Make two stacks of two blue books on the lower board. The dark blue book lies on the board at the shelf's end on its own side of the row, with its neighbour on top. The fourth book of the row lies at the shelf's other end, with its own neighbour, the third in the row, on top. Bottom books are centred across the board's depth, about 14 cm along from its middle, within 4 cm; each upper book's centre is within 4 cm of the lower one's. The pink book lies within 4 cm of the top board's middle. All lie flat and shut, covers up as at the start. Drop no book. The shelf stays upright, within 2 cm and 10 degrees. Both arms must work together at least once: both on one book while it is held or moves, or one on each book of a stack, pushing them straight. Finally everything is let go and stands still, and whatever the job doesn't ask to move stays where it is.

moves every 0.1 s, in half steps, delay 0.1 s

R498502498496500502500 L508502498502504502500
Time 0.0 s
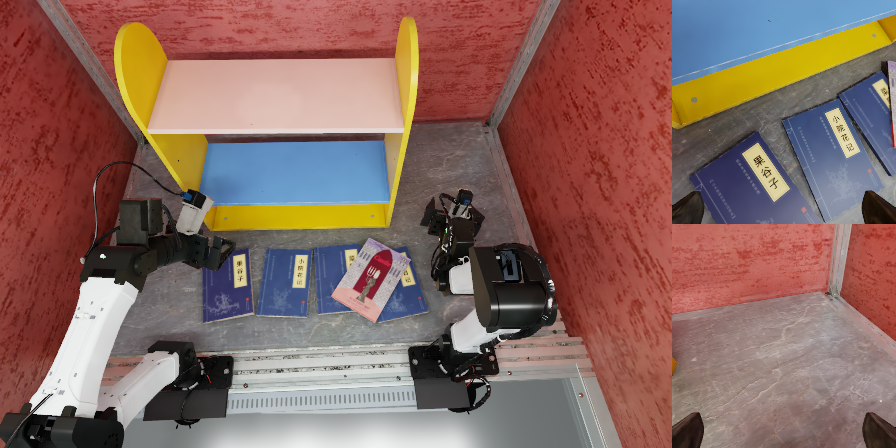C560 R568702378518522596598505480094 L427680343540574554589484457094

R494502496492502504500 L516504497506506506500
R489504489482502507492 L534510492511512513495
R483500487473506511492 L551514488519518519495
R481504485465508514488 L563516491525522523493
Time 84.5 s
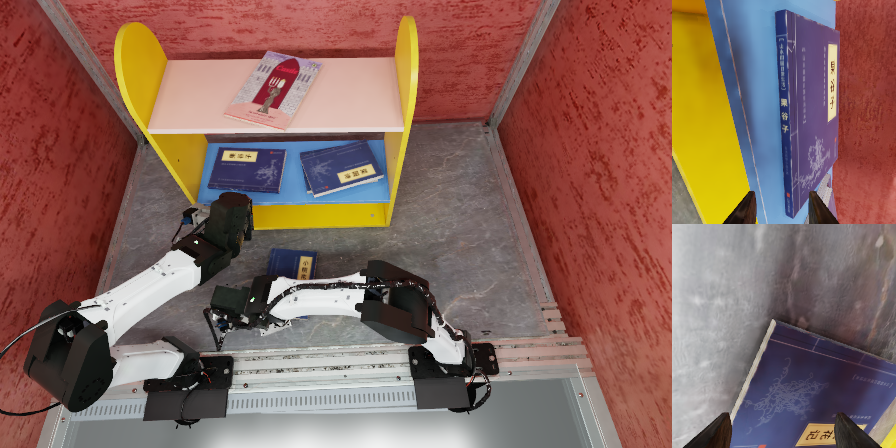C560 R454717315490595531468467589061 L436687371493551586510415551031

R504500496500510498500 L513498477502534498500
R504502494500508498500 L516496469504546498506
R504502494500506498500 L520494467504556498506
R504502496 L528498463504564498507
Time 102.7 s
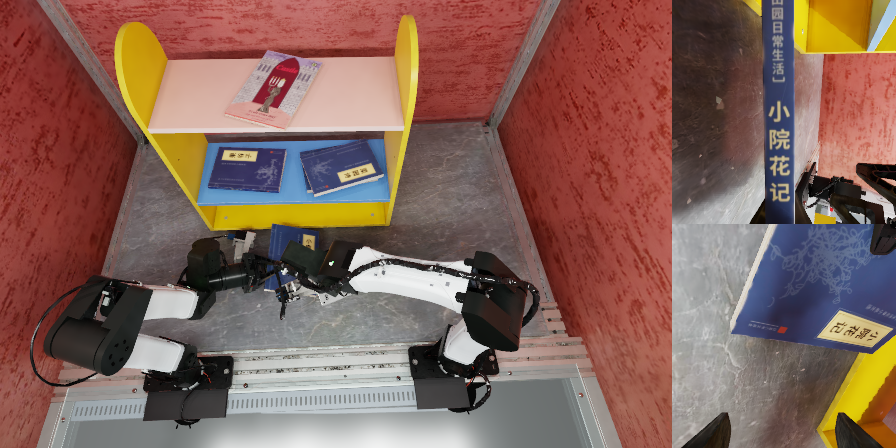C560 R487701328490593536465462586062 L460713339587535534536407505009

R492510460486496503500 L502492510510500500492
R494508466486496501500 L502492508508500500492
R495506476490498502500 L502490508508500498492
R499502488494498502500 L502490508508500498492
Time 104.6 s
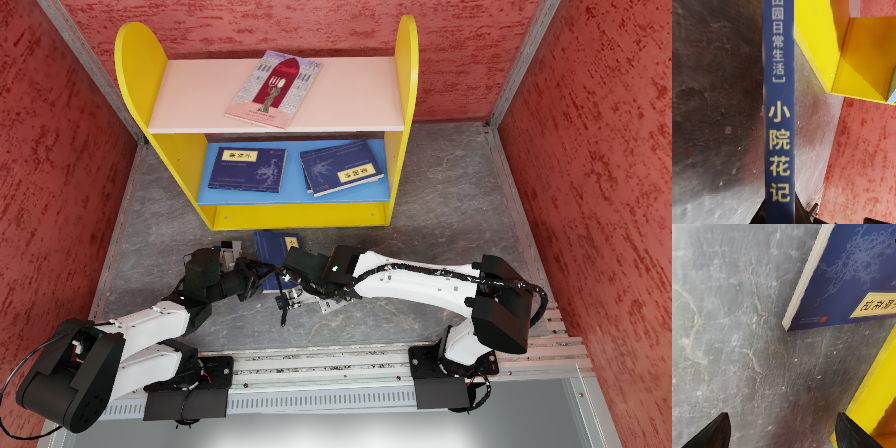C560 R487700323486594530465467588062 L453713338569549553540413528009

R531482487 L454400500519434511492
R535482488 L476374501520446503492
R537482488498502494500 L492346508522452495492
R537480488498502494500 L501338520516456491492
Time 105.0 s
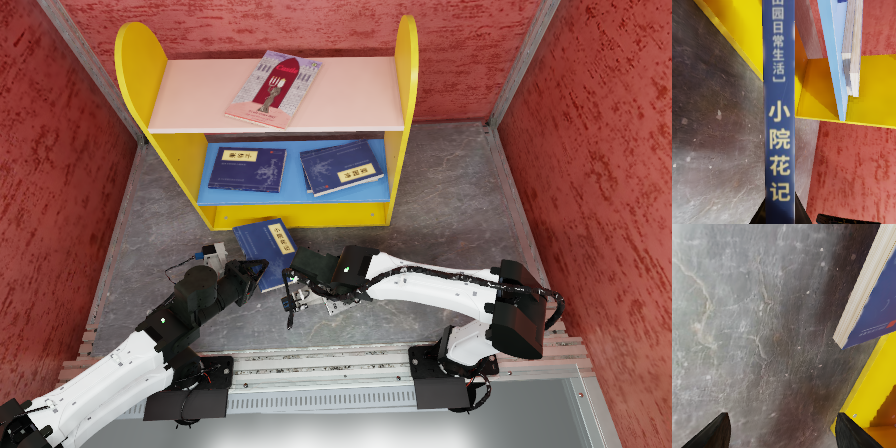C560 R491696321485594530464467587062 L453693335557539573535409522009

R537480486498502494500 L502332532515458485492
R533484488 L482350573513446483492
R529486489 L463370602513434483492
R522494493 L444422621507426488492
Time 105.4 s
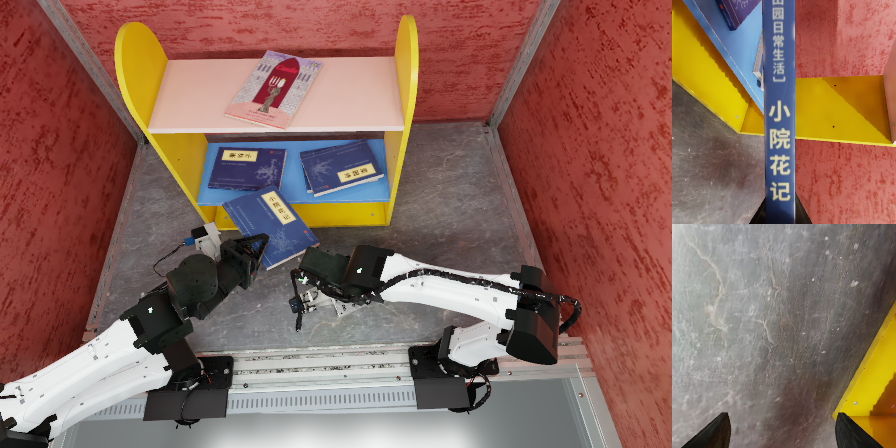C560 R496692319486594530464467587062 L457665341544527585524405518009

R514500497 L431450631504422490492
R510502498 L426470628504420490492
R506504500 L426480624506422492492
R506502500 L430472621511422489492
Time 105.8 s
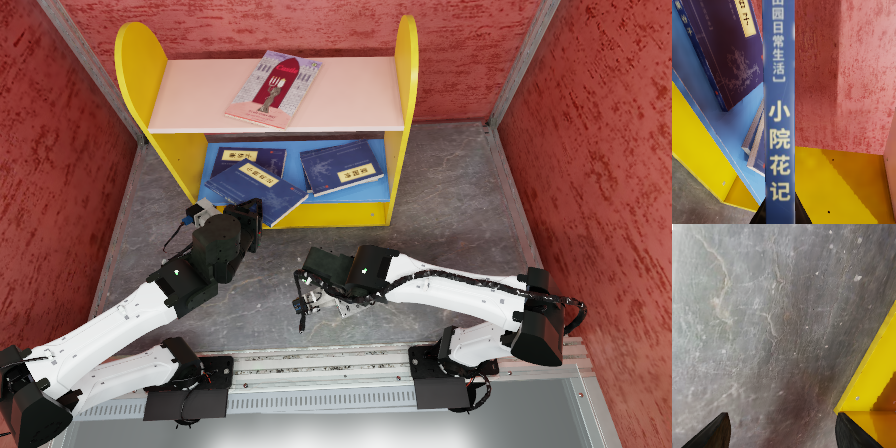C560 R497692318486595530464467587062 L451665359515532594520406528009

R504502500 L430466623515422487492
R504502500 L438490619510428491492
L442518613504432494492
L453546592494448500492
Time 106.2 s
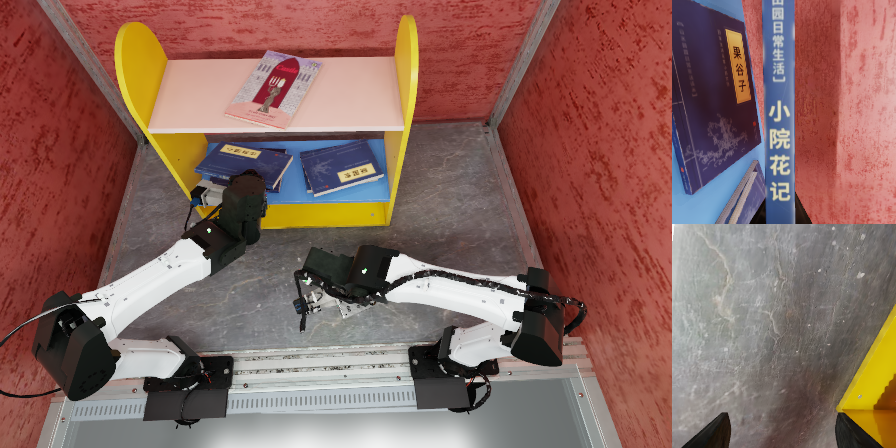C560 R498692318488595529464468588062 L445666379484531594509406533009

L462562574486460501492
L468550546484472501492
L471536529484480501492
L469522516490484502492
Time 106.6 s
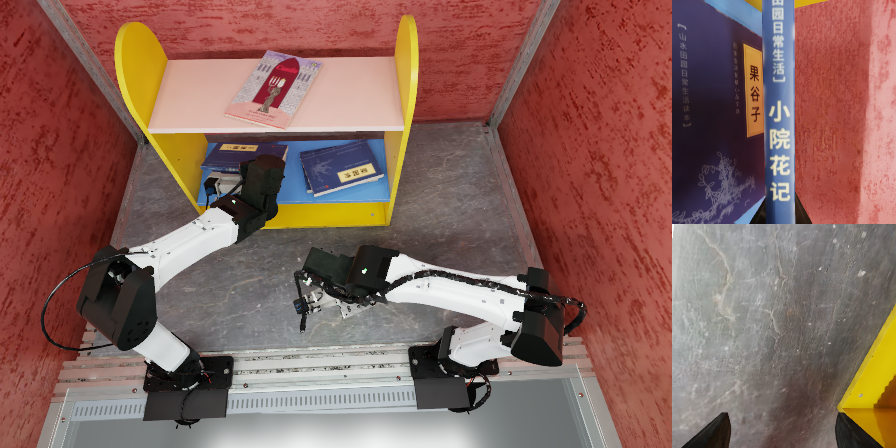C560 R498692318488595529464468588062 L443676392470537588504409540009

L467518512492486502492
L468522508492488504492
L470526505492490506492
L476520501494490504514
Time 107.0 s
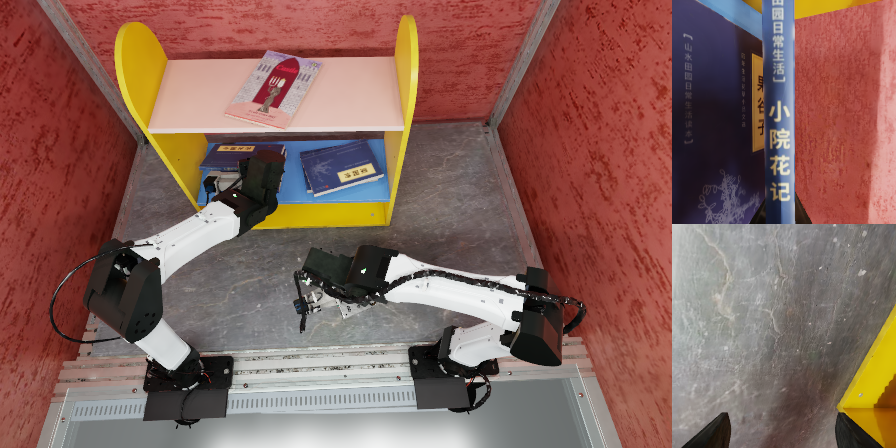C560 R498692318488595530464468588062 L441678394468540586502410543009

L480514499494492504500
L480514499494492504510
L480514499492492504500
L480522497490492504509
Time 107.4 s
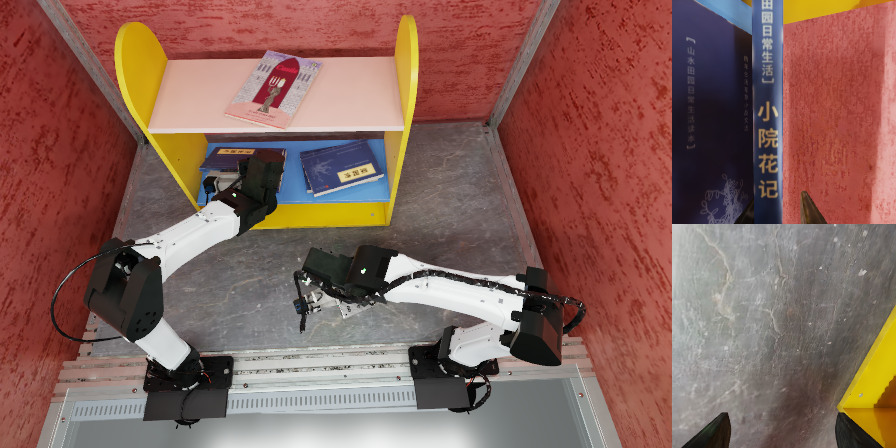C560 R498692318488595530464468588062 L440679394467540586502410543022

L480530495486492503509
L482542491484494505507
L487550487482494505500
L489548485484496503500
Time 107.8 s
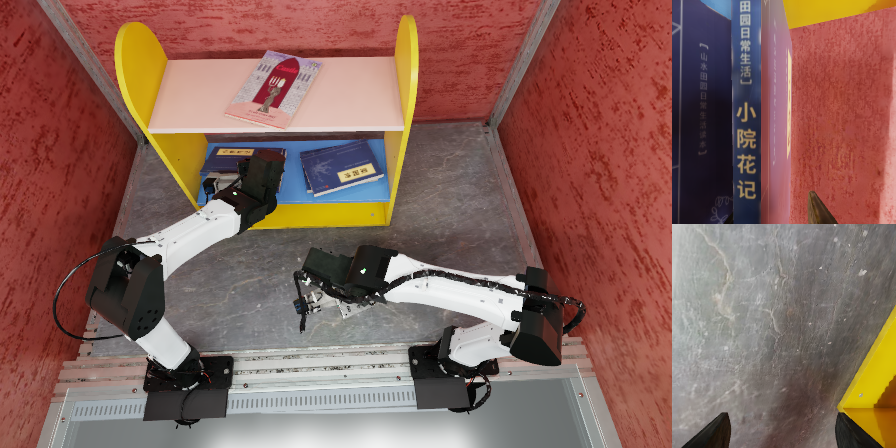C560 R498692318489595530464468588062 L439681394466543584502411546031

L489544483484496503500
L492536466488502503500
L493532448488506505500
L494524414490514505500
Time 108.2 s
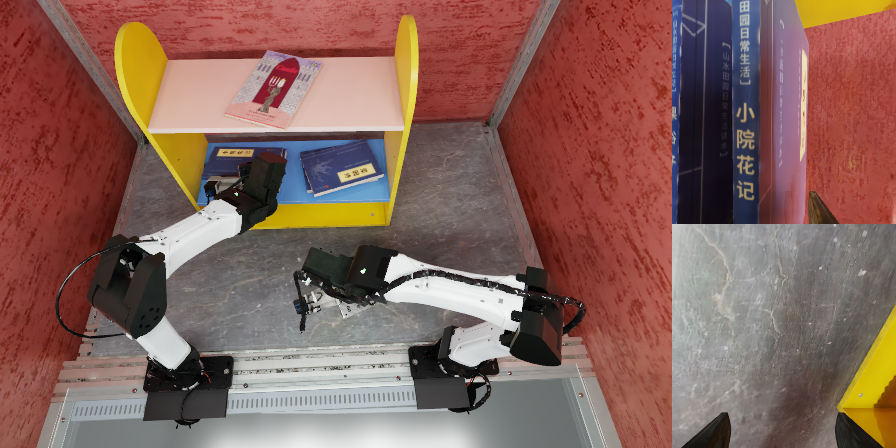C560 R498692318488595530464468588062 L438686391466547581502414551031

L499500394496520502500
L502478380498526502508
L498468384498526502508
L489468403496524506513
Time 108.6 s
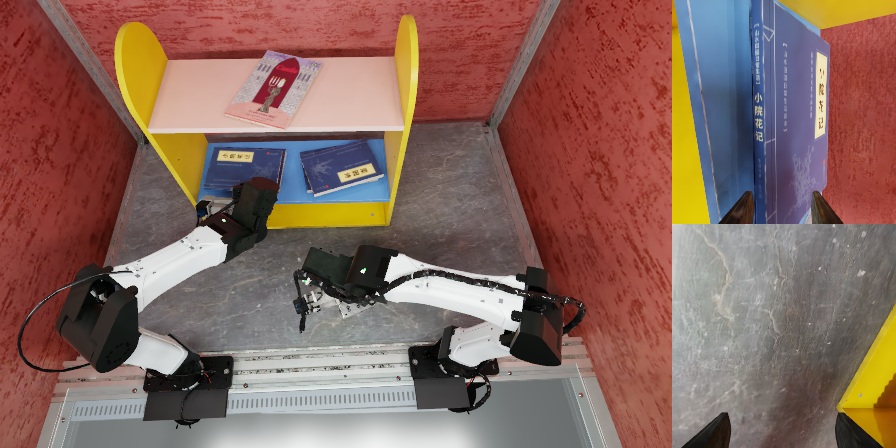C560 R498692318488595530464468588062 L439684377475547585505413550037

L480482413492520510509
L478498425487518513512
L477510429485518515508
L479516439483516515509
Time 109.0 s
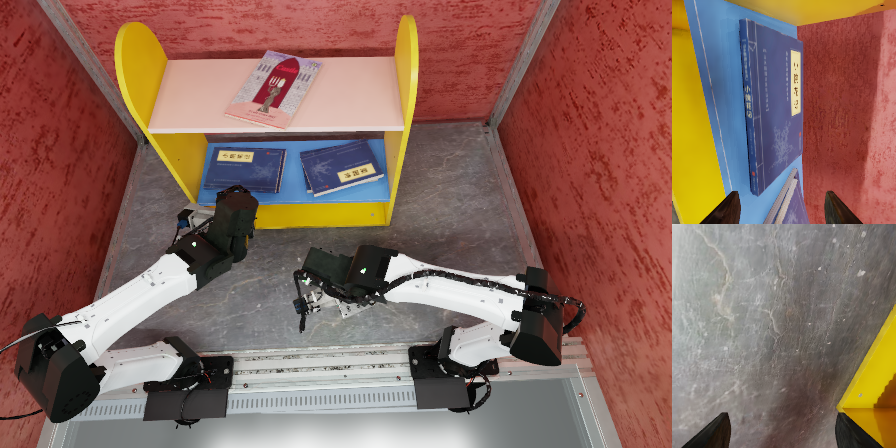C560 R498692318488595530464468588062 L437674366484543589507411545052

L481518447483514515505
L486526461485510515500
L491534470485508515500
L493538478485506513500
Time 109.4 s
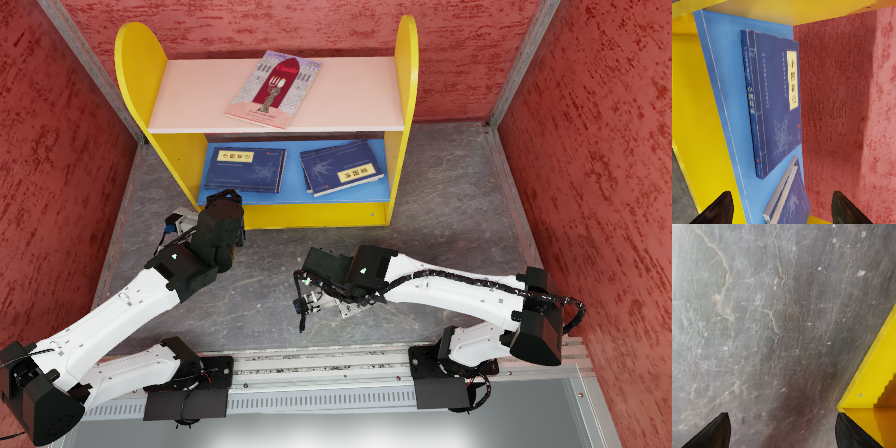C560 R498692318488595530464468588062 L435671360489544589511411545058

L493536482487504513500
L493532484487502511500
L493530486489502511500
L493530486490502509500
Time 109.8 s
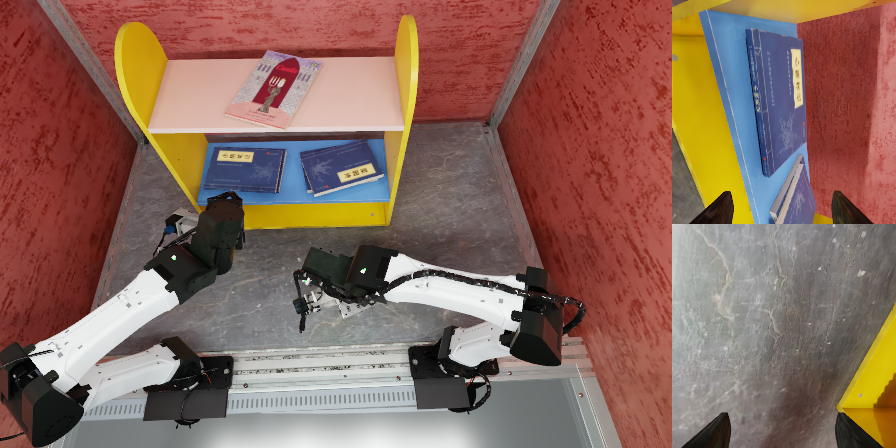C560 R498692318488595530464468588062 L435672359489546588513413547058

L493526488492502510500
L494516492494500506500
L498506496
hold
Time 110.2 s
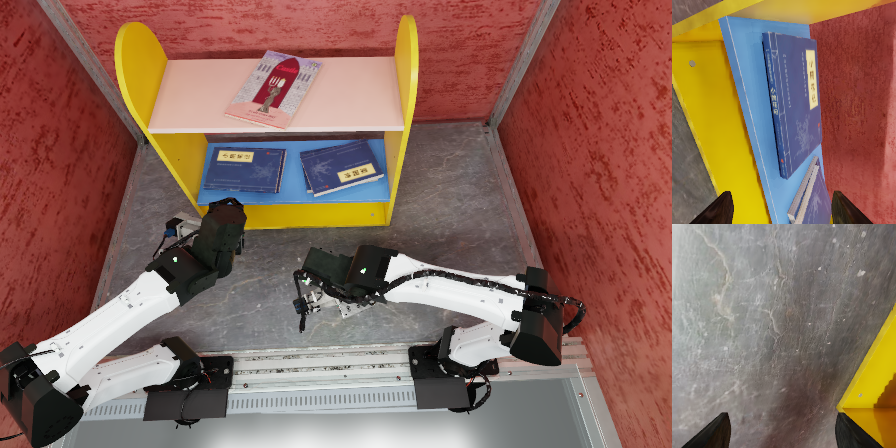C560 R498692318488595530464468588062 L435675357488549587517415550058

hold
hold
hold
hold
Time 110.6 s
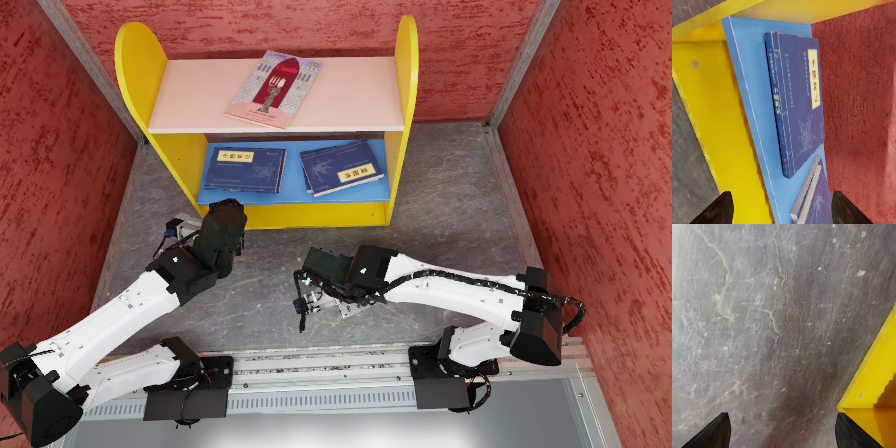C560 R498692318488595530464468588062 L435676357488549586517415550058

hold
hold
hold
hold
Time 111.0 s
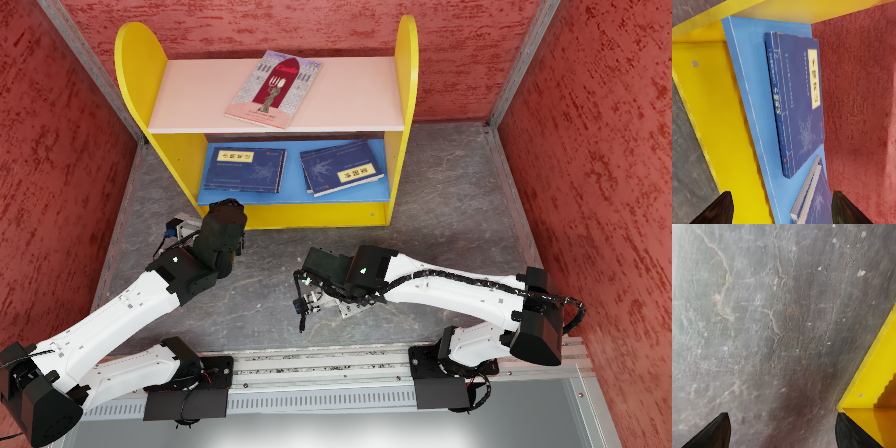C560 R498692318488595530464468588062 L435676357488549586517415550058

hold
hold
hold
hold
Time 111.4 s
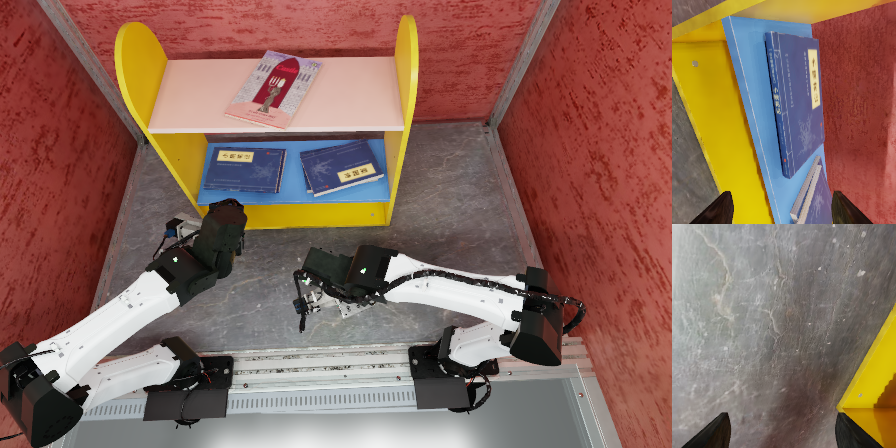C560 R498692318488595530464468588062 L435676357488549586517415550058

hold
hold
hold
hold
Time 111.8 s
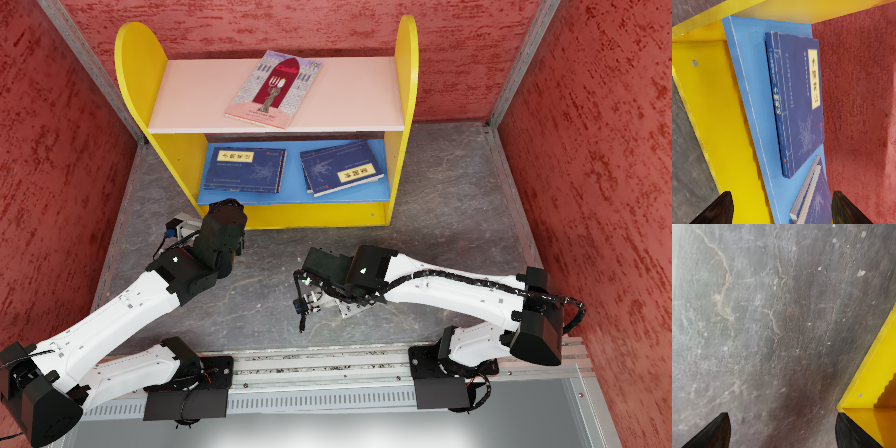C560 R498692318488595530464468588062 L435676357488549586517415550058

done
